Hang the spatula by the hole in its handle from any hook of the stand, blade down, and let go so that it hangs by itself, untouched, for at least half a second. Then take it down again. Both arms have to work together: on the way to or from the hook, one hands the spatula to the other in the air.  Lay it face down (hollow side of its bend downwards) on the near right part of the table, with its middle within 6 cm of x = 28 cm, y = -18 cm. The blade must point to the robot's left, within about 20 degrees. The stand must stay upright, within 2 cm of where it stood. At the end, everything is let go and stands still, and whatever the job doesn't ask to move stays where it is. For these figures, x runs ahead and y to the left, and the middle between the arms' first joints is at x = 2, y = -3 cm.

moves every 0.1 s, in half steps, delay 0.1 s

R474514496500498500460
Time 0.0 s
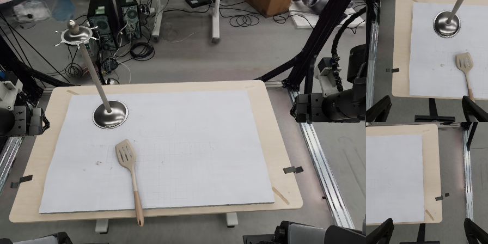C556 R582623340499587549600500501093 L402627331497590544600499509093

R446528494500496500460
R425536490502496500470
R447518492506502500490
R452514494508506501495
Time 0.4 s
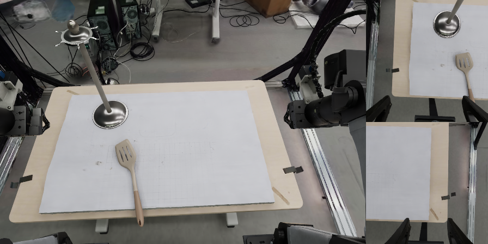C556 R571630338496589546600500510045 L402627331497590544600499509093

R448518496508508501500
R432530493506504500500
R450518494508506503500
R456516498508510503500
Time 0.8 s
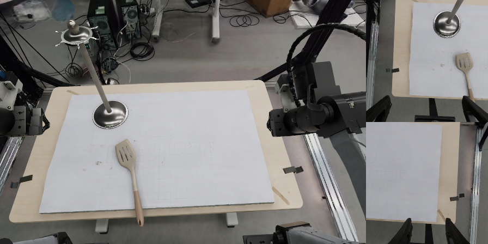C556 R561635337495589546599500513045 L402627331497590544600499509093

R450518498510510503500
R432526494508506501500
R450520496508508503500
R454516500508510503500
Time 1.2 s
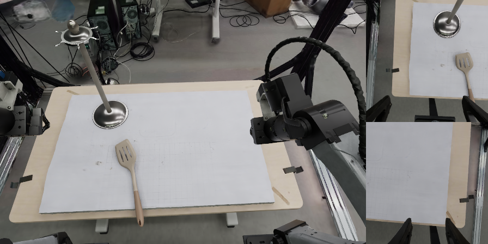C556 R550640335494588546599499515045 L402627331497590544600499509093

R450520502508510503500
R434530497508506501500
R450526500506508500500
R452528502506510500500
